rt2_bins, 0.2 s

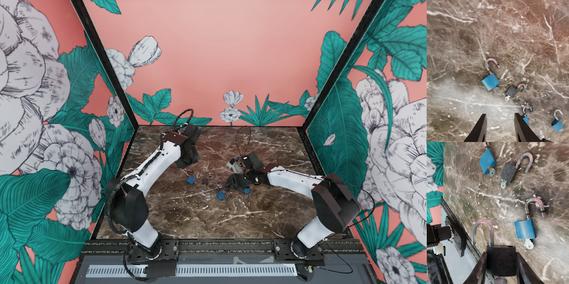R 245 -11 100, -2 73 -68, 27 -65 -71, 32. L 331 170 186, 31 1 -95, 43 -89 13, 30. Camera -122 62 875, 64 -1 -77, -1 -100 1

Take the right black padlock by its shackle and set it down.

0 131 144 131 142 138 121 255 122 113 133 120 140 134 171
